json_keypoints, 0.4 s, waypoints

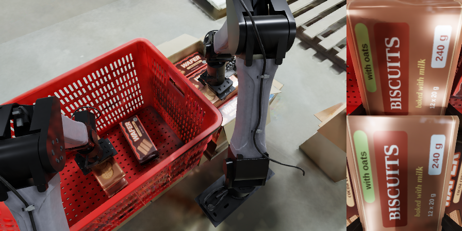R 296 -426 224, -2 -20 -98, -100 -4 2, 77. L 357 59 146, 13 1 -99, 2 -100 -1, 76. Camera -6 2 911, 40 -30 -87, -60 -80 0
{"right": {"points": [297.7, -401.9, 341.3, 344.1, -423.8, 222.5, 247.4, -427.2, 224.8]}, "left": {"points": [342.0, 57.2, 265.3, 358.3, 10.7, 145.7, 356.2, 107.1, 146.8]}}

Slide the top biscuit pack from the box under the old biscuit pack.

{"right": {"points": [296.7, -402.2, 397.9, 341.9, -424.9, 279.8, 250.2, -428.1, 280.9]}, "left": {"points": [358.0, -18.9, 286.3, 373.3, -65.8, 167.6, 377.1, 26.6, 167.5]}}
